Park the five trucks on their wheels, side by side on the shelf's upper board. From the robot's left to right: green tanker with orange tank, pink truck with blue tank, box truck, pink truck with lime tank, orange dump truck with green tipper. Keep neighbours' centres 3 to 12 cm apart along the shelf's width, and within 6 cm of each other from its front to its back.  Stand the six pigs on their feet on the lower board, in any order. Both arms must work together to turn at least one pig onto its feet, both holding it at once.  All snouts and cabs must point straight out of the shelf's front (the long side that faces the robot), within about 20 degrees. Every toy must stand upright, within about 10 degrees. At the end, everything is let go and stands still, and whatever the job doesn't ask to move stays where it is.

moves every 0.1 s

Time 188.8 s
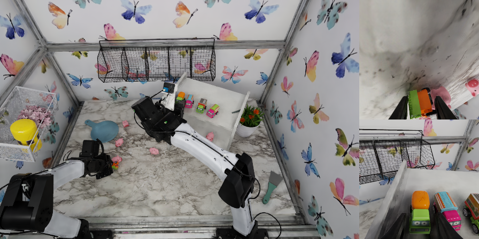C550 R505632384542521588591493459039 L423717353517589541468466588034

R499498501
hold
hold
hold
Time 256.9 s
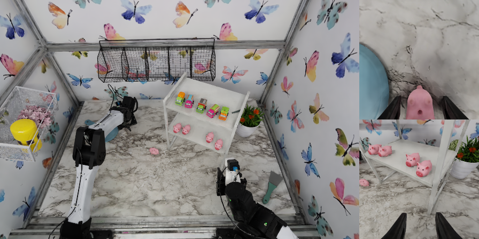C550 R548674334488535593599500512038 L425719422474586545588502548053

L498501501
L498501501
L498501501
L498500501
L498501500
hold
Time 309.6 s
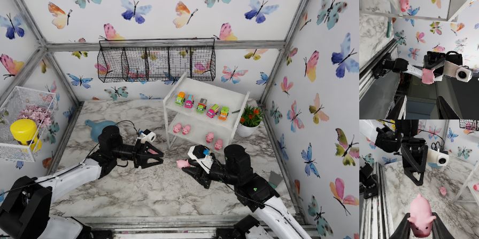C550 R510653326413534535538503592026 L491657334599507485508401510039

R508508522500528499500 L476522513485491519500
R510505525501532500500 L473523516485489520500
R512500529502534501500 L474528514484488521500
R515497531504536501500 L474532512483488522500
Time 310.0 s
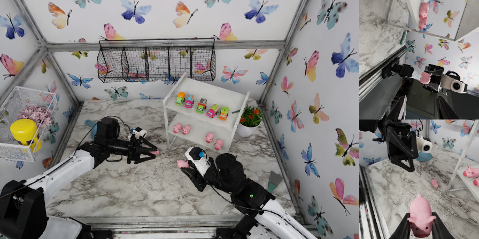C550 R510658329425539553559504580026 L482661342597523496523406524039

R517496532504537502500 L476534512482488523514
R518496531505537502500 L477535514481488523514
R518497531504537502500 L479536514481487523508
R518498531504537502500 L479537514481487523500
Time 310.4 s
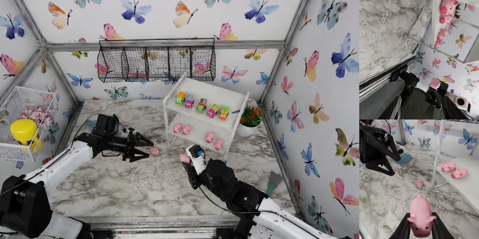C550 R512660333441539570577503564026 L477667348592539503535415539053

R519497529504537502500 L481536513481487523500
R519494528505537503500 L483535515482487523500
R519490526506537504500 L485536514482486523500
R518486525507537505500 L487536513481485522500
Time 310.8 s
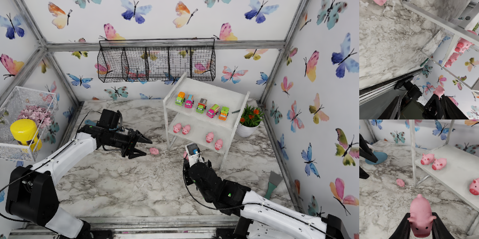C550 R514666341469544585594498535026 L472676355580559509545430556053

R518483524508536506500 L489537513480484522500
R518482522509536506500 L491537513480484522500
R519486520508535504500 L494537513480485523500
R518490518507535503500 L494538512480484523500
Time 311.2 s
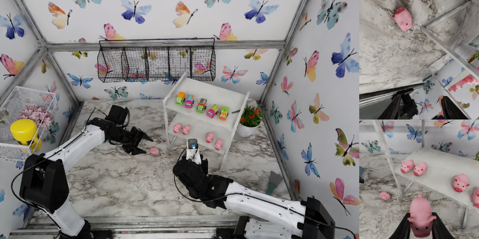C550 R516666346491541591600500510026 L471683362568573510548446569053

R520492517506534502500 L494538511480484523500
R522493516506534501500 L494540509480483523500
R523494514506533500500 L495540509479483524500
R523495512506532498500 L496539508480484523500
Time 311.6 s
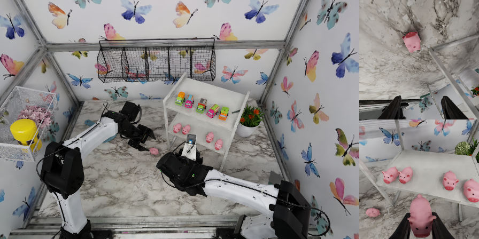C550 R517667352519541589597503478026 L472693371550586508545467583053

R521494508506525497500 L494531501483488519500
R521494505506521496500 L492528496484489517500
R520492502506517495500 L491525493484489516500
R516490504506515495500 L494524495485490515500
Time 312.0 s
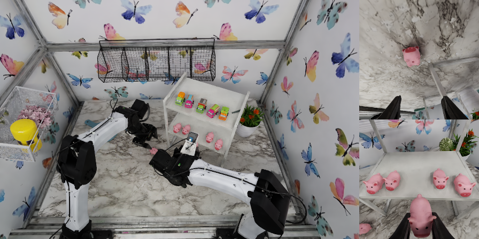C550 R520669354534541584592504461026 L473698375540592505540478589053

R514490504505513494500 L494525492486492514500
R513490502505509494500 L493523489486493513500
R511488501505506493500 L492520488487494512500
R510488501505503493500 L493518489488494511500
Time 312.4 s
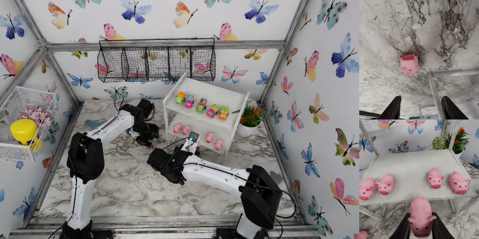C550 R521669355541542581588505453026 L474702378532595502535486593053

R507487502505502493500 L494518488488495511500
R506488503505502493500 L494519488488495511500
R506488503505502493500 L494518487488496510500
R506487503505502493500 L492516484489497509500
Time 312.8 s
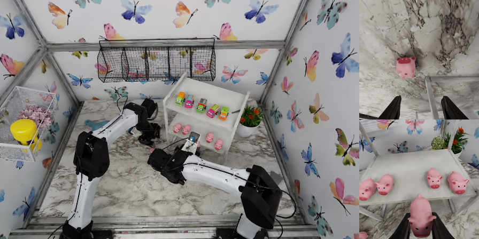C550 R522669355542542581588505452026 L475704380528596500532491594053

R506488503505501493500 L491513483490498507500
R505487503505501493500 L491511482491499507500
R505488503505501493500 L493510483491499506500
R505488503505501493500 L493510483492499506500
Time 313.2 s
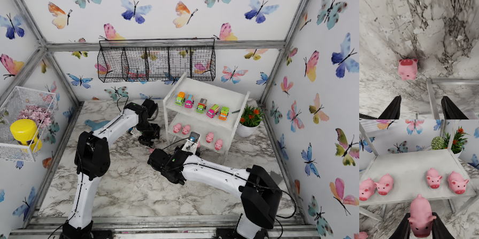C550 R522669355542542581588505452026 L474704379527596499531492595053

R505488503505501493500 L493510484492499505500
R505488503505501493500 L493510484492499505500
R505488503505501493500 L493510484492499505500
R505488503505501493500 L493510484492499505500
R505488503505501493500 L493510484492499505500
R505489503504501493500 L493510484492500505500
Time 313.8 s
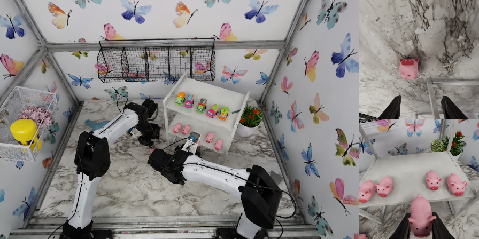C550 R522668355542540581587505452026 L474704379526596499531493595053

R504491502503501494500 L494510485492500505500
R502494502502501496500 L495510488494500504500
R502497501501501497500 L496509490495500504500
R501498501 L497507492496500503500
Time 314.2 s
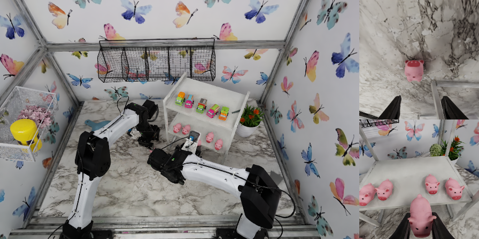C550 R523667355544537582587503451026 L473705377525597496531496595053

R501498501 L497507492496500503500
R501498501 L497507492496500503500
R501498501 L496507492496500503500
R501498501 L497507492496500503500
R501498501 L496506492496500503500
R501498501 L497506492496500503500
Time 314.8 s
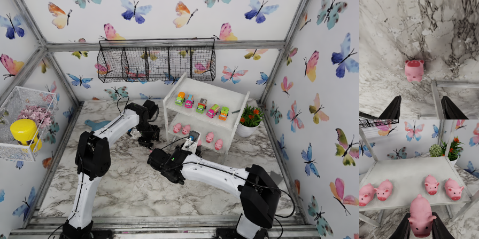C550 R523666355545537582587502451026 L473705377524597496531496595053

L497506492496500502500
L497506492496500502500
L497506493496500502500
L497506493496500502500
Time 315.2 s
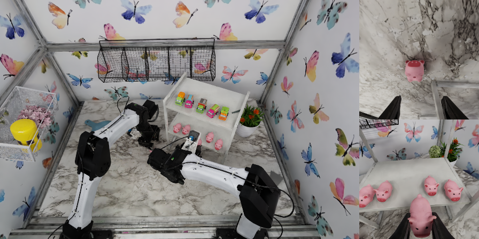C550 R523666355545536582587502451026 L473705377524597496530497595053

L497506493496500502500
L497506493496500502500
R503500508 L498517491496501503500
R507500516501500499500 L500528491497502502500
R511504524 L503535492497502502500
R511507525501498498500 L505534496
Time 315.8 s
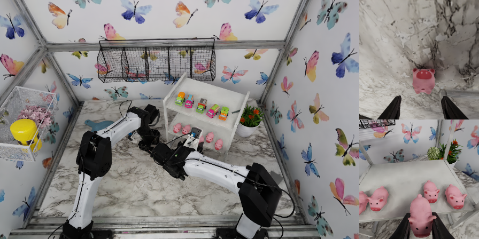C550 R527668361549535580586500448026 L473712374522597491531502595053

R506503519501497499500 L506524501
R501501517502496501500 L504516501
R498502514502496502500 L504511502
R500506512502496502500 L503511501
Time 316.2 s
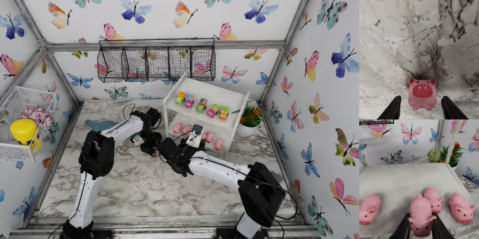C550 R529670365549533581586497449026 L474717374522597491532501595053

R500505510501497502500 L502510500
R498503507501497503500 L501510498
R496502505501497504500 L500508498
R496506503500497503500 L500507498
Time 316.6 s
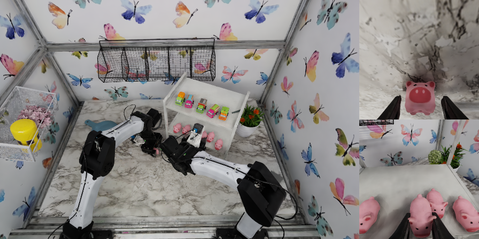C550 R530671368549531581586498449026 L475718375523597492532500595053

R498510502500497503500 L499506498
R498512502500497503500 L499506497
R498511503499497503500 L499506497
R496507503499497503500 L499505497
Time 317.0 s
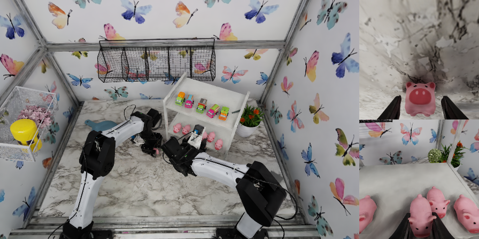C550 R531673368550531581586498449026 L475718374523597492532500595053

R495505502499497503500 L499505498
R495506501499496503500 L499505498
R495506500499496503500 L499505498
R495506500498497502500 L499505498
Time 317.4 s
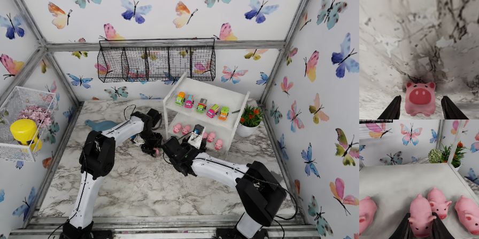C550 R531673369549530582586498449026 L475718374523597492532500595053

R495505500498497503500 L499505498
R495505500499497503500 L499504498
R495504501499497503500 L500503498
R495504501499497503500
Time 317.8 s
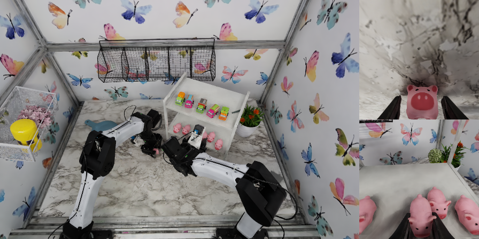C550 R531673369549530581586498449026 L475719374522597492532501595053

R495504500499497503500
R495504500499497503500
R495504500499497503500
R495504500499497503500
R495505500499497503500
R496504500499497502500
R497503500499498502500
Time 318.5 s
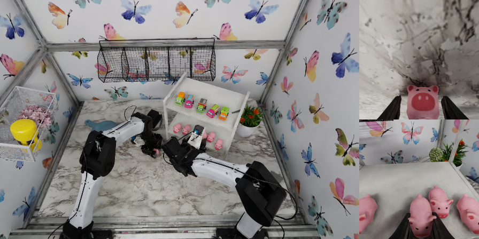C550 R530674369548531582586499449026 L475719374522597492532501595053

R497502500
R497501500
R498501500
R498501500
R498501500
R497501500
R497501500
R498501500
R498501500
R498501500499498501514 L500500500500500500468
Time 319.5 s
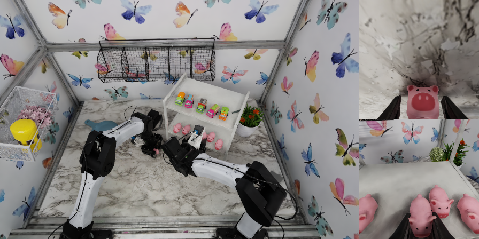C550 R530674369548531582586499450028 L475719374522597492532501595046

R497501500499498501512 L500500500500500500468
R498501500499498501507 L500500500500500500482
R498501500
R498501499
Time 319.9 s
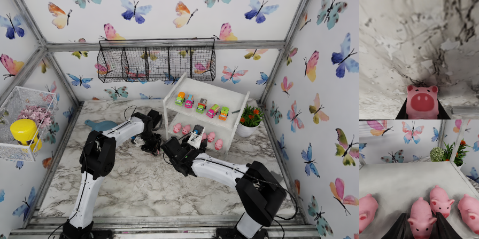C550 R530674369548531582587498450038 L475719374522597492532501595024

R498501499
R498501499
hold
hold
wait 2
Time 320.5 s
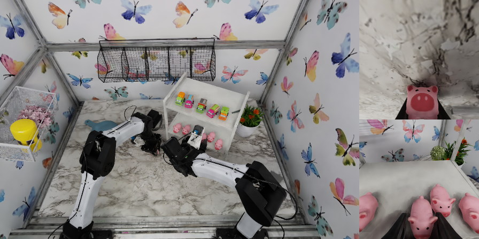C550 R530675369547532582587498451038 L475719374522597492532501595024

hold
R500498500
R500497500
R501498500
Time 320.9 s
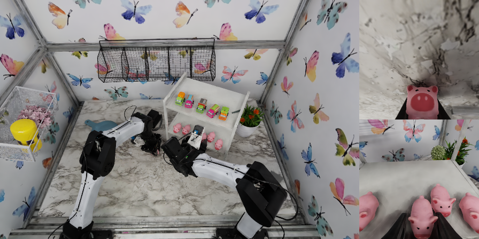C550 R530675369547533582587499451038 L475719374522597492532501595024

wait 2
R493495488 L496489502500500500495
R486492477 L492477504500500500507
R484487466 L486466506500501500500
R485483460502500500500 L484457508501502499500
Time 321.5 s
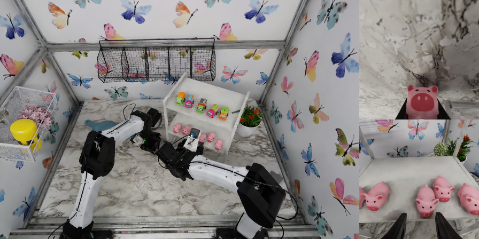C550 R525673364543535583589500454038 L474717374521597491532502595023

R493486459502502498500 L481456508501503499500
R508493464501498496500 L471468509501507499500
R518495471502494496500 L464479511501511499500
R524497477502492496500 L462488512501513499500
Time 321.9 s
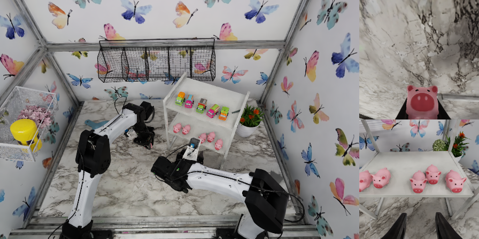C550 R525672351539536585591500458038 L465709378521597490536502593023

R525494480502486498500 L464500513501513499500
R522496481502481499500 L469511512501514499500
R524502480501476497500 L481522506500512500500
R520501482500475498500 L489524503500509500500
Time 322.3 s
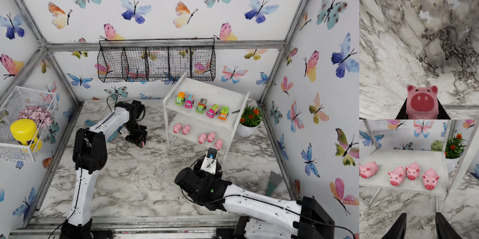C550 R536673343526535590596501472038 L456712381521597488543502590023

R508498491500480498500 L496517502501506499500
R504499493499482497500 L498512503502504499500
R503502493498483495500 L500509505503503499500
R507508490498484495500 L500508504502502499500
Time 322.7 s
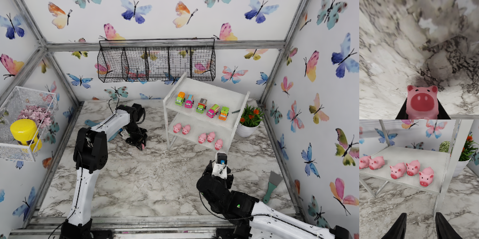C550 R542672339506534594600503492038 L456718381520597487546502589023

R506504491498486497500 L499507504
R504503493498488497500 L499504503
R502507494497489495500 L499502502
R502509494497490495500 L499501502
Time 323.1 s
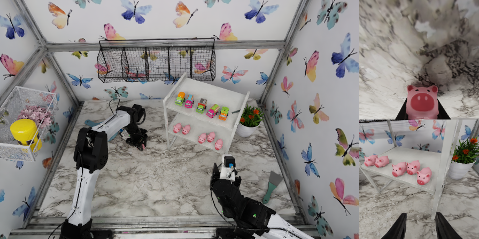C550 R545672336497532595600504502038 L456719381520597488546502589023

R502508494497491495500 L499501502
R502507494497491496500
R502507494497492497500
R500507495497493497500
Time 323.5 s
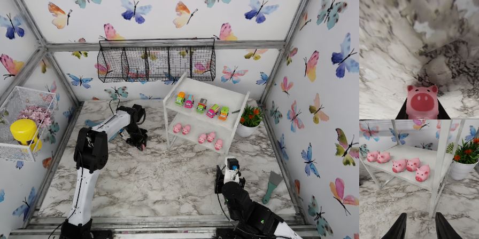C550 R548672335491532594600503508038 L456719381520597488546501589023

R498506496497494497500
R496505498497496497500
R497504499498497498500
R497503500
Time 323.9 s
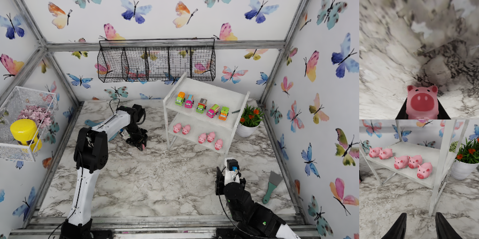C550 R547673334489534593599501512038 L456719381520597488548501588023

R498502500
R498501500
R499501500
hold
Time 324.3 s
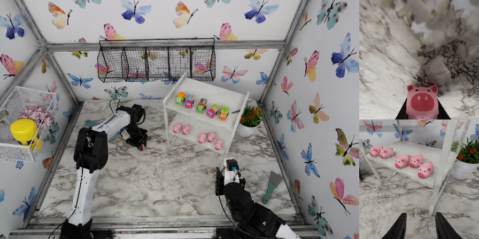C550 R547673334488534593599500512038 L456719381521597488548501588023

hold
hold
hold
L499500501501500500522
L500500501501500500522
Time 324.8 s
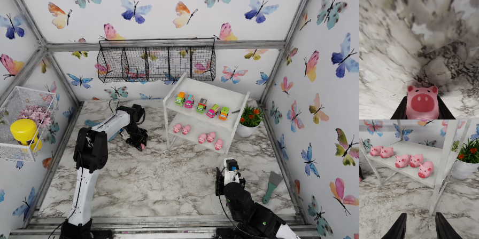C550 R547674334488534593599501513038 L456719381521597488548501588031

L500500500501500500514
hold
hold
hold
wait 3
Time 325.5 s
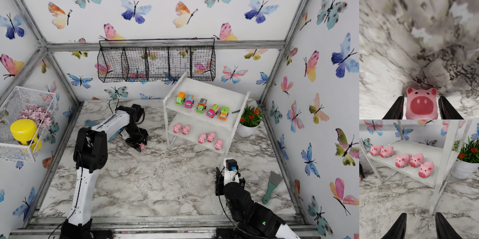C550 R547674334488535593599500513038 L455720382521597488547501588045

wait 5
L499488500
L496476501
L498471501503501505500
L501467499505501510500
L504474495508501515500
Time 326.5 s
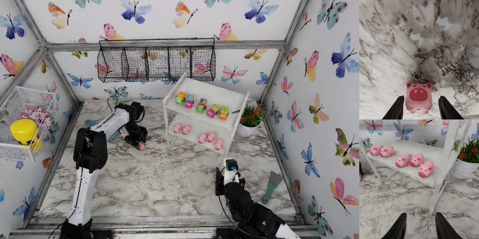C550 R547674334488535593599500513038 L454717383516598490548501588045

L506477492510500519500
L507477494513500520500
L504478497514498519500
L499485502513497514500
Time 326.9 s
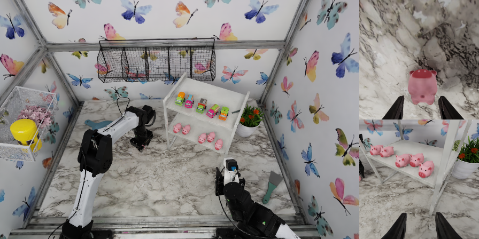C550 R547674334488535593599500513038 L458717380497600497551505586045

L496491505510497509500
L495494506508497505500
L496493506507497502500
L498492504505498501500
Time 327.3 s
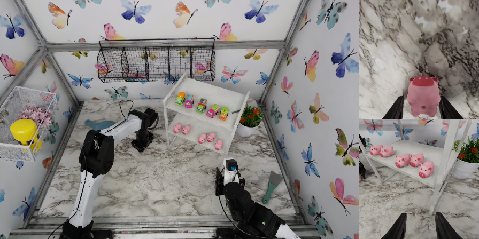C550 R547674334488535593599500513038 L456719380491600501549504587045

L499491504505498500500
L499494504504499500500
L498497503504499500500
L498500503503499500500
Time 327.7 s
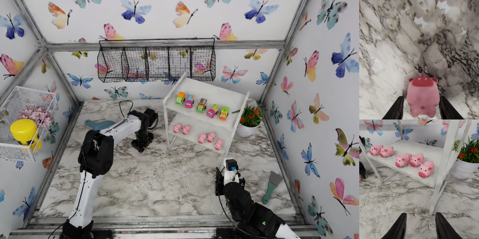C550 R547674334488535593599500513038 L456719380491600502549503587045

L498500503503499501500
L498499503
L497499502
L497499502502499501508
L497499502502499501508
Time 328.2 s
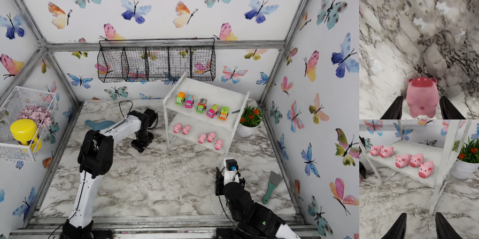C550 R547674334488535593599500513038 L456719381491600503549502587050

L498499502502499501505
L498499501
L498499501
L498499501
L498499501
L498499501
L498499501
L498499501
L498499501
L498499501
L498499501
L498499501
L496499502
L493499503
L494499503
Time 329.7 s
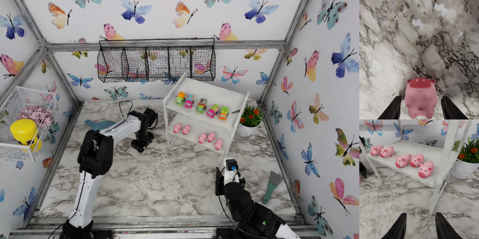C550 R547674334488535593599500513038 L456719381491600504549501587052

L494499503
L494499501
L495499501
L494499501
L494499501
L494499501
L494499501
L493499501
L492499502
L492499502
L492499502
L493499501
L493499501
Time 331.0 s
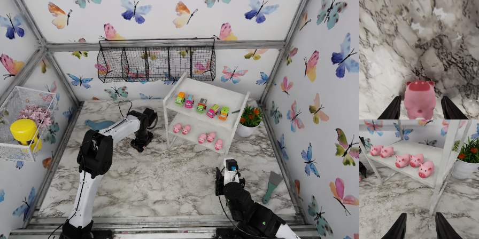C550 R547674334488535593599500513038 L456719382491600505549500587053

L494499501
L494499500
L494499500
L495499500
L495499500500499501468
L495499500500499501468
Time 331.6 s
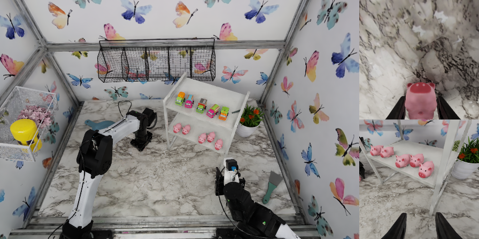C550 R547674334488535593599500513038 L455719382491599504548501588031

L496499501500500501482
hold
hold
hold
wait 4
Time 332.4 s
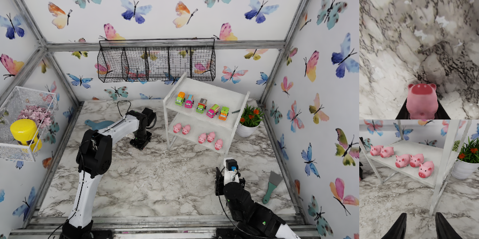C550 R547674334488535593599500513038 L454719382490599505548501588023

hold
L501499499
L502499498
L502499498
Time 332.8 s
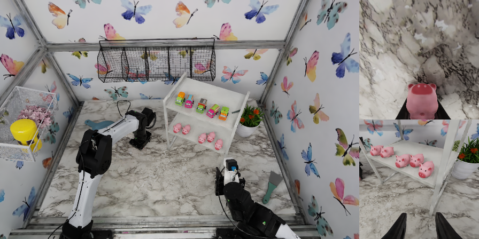C550 R547674334488535593599500513038 L454719382490599505548501588023

R494499499495501503531 L503486498500500499495
R489497498490502505531 L504473497500500499507
R485496497484503508518 L506459493503506499500
R483497495481504511500 L508448490506511499500
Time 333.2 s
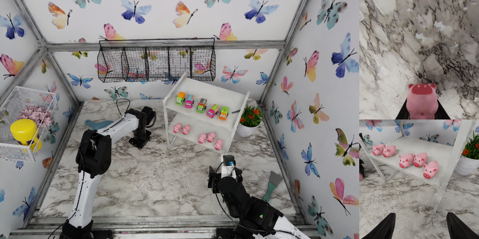C550 R544672334488542590599503512068 L454717382489599504549502587023

R490501495485504509500 L507454490506510499500
R489504493483503510500 L507456487509514500500
R488505491481503511500 L506465485511518500500
R483502491477503512500 L505472482512522501500
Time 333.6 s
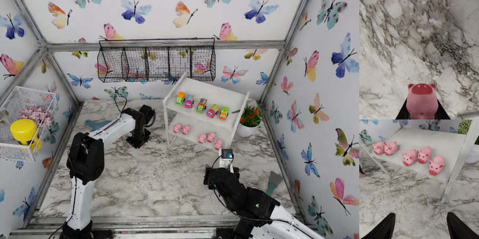C550 R539669334487556582599515506069 L454707377489599511561498579023

R481502491476503513500 L507471488516524500500
R481504489474503513500 L510470494519525499500
R482504487474503513500 L511471496520525499500
R481503486474503513500 L512472496521525499500
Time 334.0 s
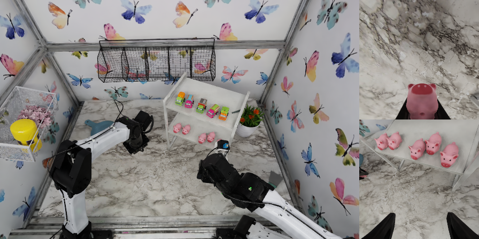C550 R533666334482571568596526498069 L454703371491597524578492562023

R481503485473503513500 L513472496521525500500
R481503484473503513500 L514472496521525500500
R481502483473503513500 L515471497522525500500
R480502483473503513500 L515471496522525500500
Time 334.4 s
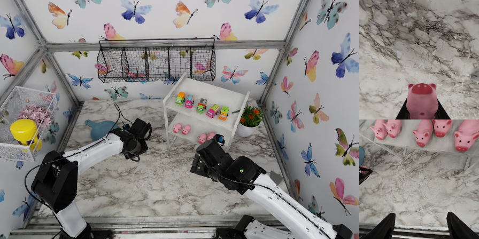C550 R527665333476583550593535487069 L455700366496592538591487540023

R481500482473503513500 L516471496523524500500
R480499482473503513500 L517470496523524500500
R480499482472502513500 L519470496524523500500
R480499481472502513500 L520470495524523500500
